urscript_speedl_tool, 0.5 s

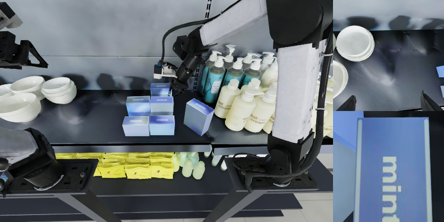R 19 339 495, -49 87 -1, -2 1 100, 39. L -383 161 371, 9 75 66, 100 -8 -5, 75. Camera 404, 1 66 75, 100 -1 0

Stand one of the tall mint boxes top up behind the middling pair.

speedl(in_tool([0.000, 0.000, 0.000, 0.01, 0.00, -0.01]), a=5) # right
rq_move(55) # right
speedl(in_tool([0.000, 0.000, 0.000, 0.00, 0.00, 0.00]), a=5) # left
rq_move(47) # left
